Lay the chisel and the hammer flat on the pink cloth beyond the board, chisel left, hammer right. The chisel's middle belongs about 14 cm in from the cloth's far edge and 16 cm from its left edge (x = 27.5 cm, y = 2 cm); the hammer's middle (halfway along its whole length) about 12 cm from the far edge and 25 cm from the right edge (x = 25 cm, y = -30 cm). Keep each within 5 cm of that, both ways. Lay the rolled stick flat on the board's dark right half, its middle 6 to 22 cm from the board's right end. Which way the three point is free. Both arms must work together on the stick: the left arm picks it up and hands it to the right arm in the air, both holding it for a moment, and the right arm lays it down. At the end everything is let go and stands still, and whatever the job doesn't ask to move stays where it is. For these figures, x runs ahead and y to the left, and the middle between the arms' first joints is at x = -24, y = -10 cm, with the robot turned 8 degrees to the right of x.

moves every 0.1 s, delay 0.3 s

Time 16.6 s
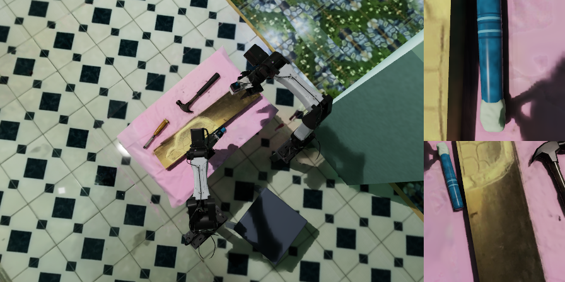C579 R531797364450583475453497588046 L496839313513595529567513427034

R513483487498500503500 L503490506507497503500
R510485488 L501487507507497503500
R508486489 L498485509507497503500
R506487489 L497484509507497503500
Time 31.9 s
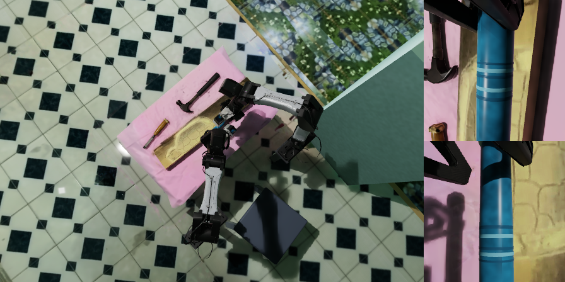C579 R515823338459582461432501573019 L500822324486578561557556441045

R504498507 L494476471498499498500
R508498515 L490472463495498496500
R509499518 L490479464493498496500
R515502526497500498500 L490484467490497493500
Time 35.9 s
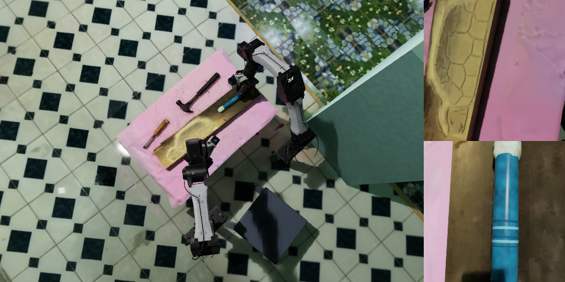C579 R537835379471577444439530573039 L489801299502592540576524440045

R499466513511500513500
R498469511509500512500
R496470510509501512500
R495470510509501512500
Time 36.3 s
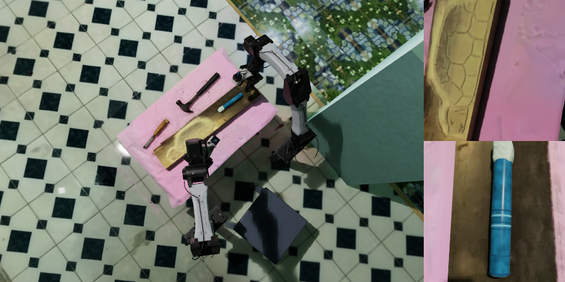C579 R539827382464580452437518576039 L489801299502592540576524440045

R495469510509501512500
R495469510509501512500
R495470511508501512500
R494472510508501511500
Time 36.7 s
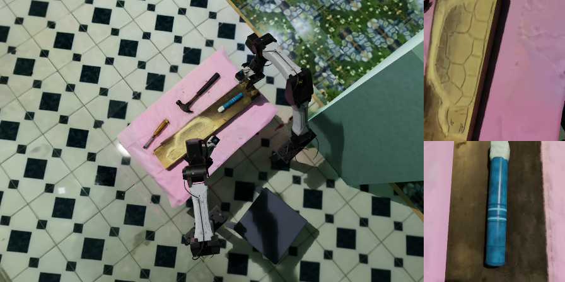C579 R540824384462580455436512576039 L489801299502592540576524440045

R494474508507501510500
R493476505506501509500
R493476505506501509500
R493476505506501509500
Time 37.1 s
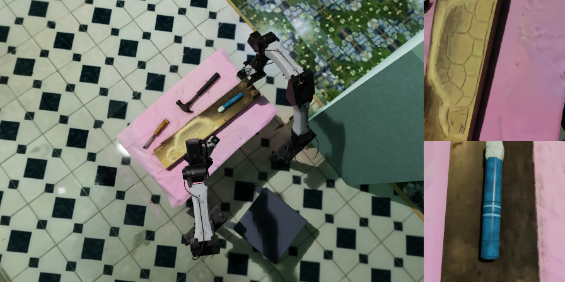C579 R540823385459580457436509576039 L489801299502592540576525440045

R493476505506501509500
R494479505505501508500
R496486504503501506500
R498496502
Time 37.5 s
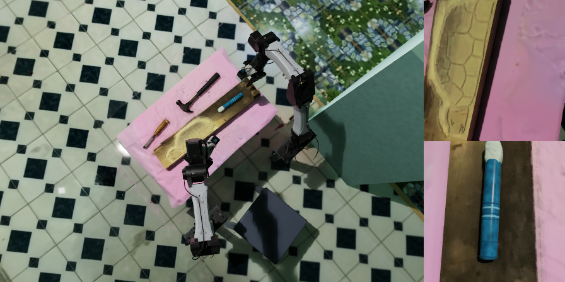C579 R540821386458580458436506576039 L489801299502592540576525440045

R499502501
R500504500
R500504500
R501504500
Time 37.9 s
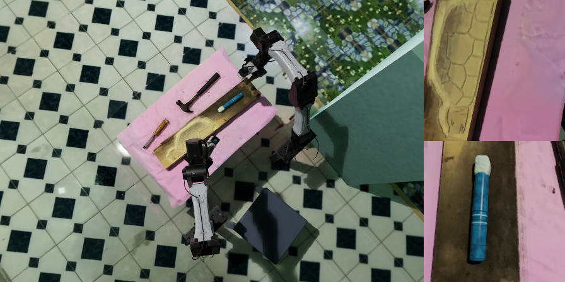C579 R539816387452579461436499577039 L489801299502592540576525440045

R501504500
R501504500
R501504500
R501504500
R501503499
R501503499
R501503499
R501503499
R501503499
R501503499
R501503500
R500502500
hold
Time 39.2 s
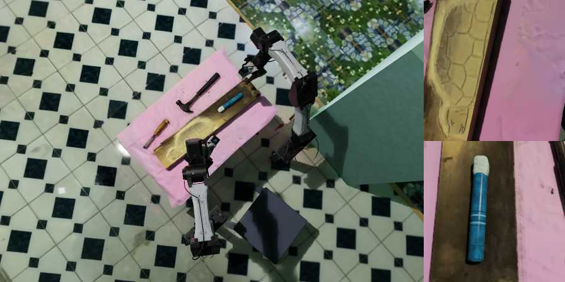C579 R538816387452579462436498577039 L489801299502592540576525440045

hold
hold
hold
hold
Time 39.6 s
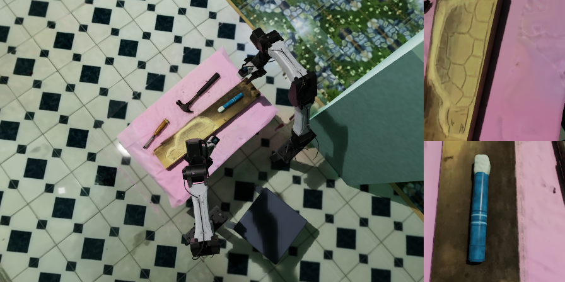C579 R538817387452578461436499577039 L489801299502592540576525440045

hold
hold
hold
hold
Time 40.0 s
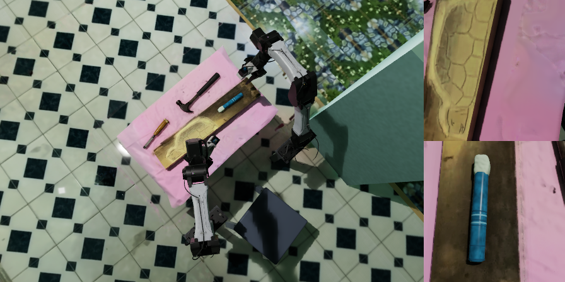C579 R538817387452578461436499577039 L489801299502592540576525440045

hold
hold
hold
hold
